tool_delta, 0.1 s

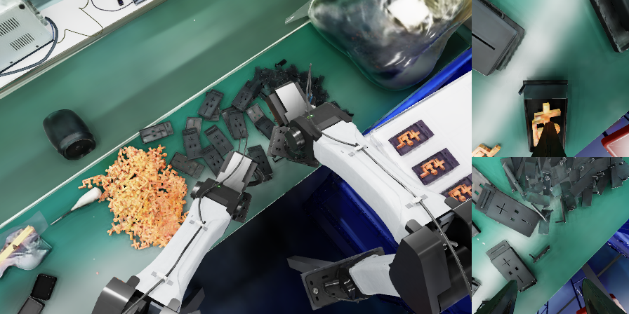R 132 691 216, 5 99 16, 97 -1 -26, 68. L -20 758 99, 4 99 11, 96 -1 -27, 1. Camera 779, 0 96 28, 100 0 0

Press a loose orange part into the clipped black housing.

R500500500500500500501 L492499509500496500501
